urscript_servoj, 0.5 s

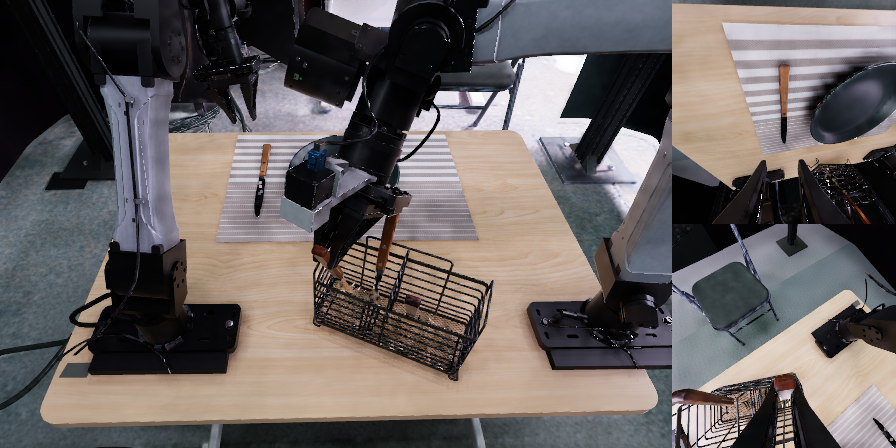R joints 78 100 92 -64 -35 -62, -17 83 205, -52 36 -78, 56 83 1, 15. L joints -7 123 114 -93 11 -4, 358 235 126, -24 -17 -96, 0 -98 18, 34. Camera -284 80 552, 67 -1 -75, -1 -100 1
servoj([1.3579, 1.7447, 1.5993, -1.1251, -0.6160, -1.0894]) # right
rq_move(216) # right
servoj([-0.1136, 2.1506, 1.9817, -1.6232, 0.1987, -0.0708]) # left
rq_move(164) # left

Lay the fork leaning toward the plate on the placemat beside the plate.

servoj([1.3899, 1.7841, 1.9846, -1.3733, -0.5144, -0.8477]) # right
rq_move(224) # right
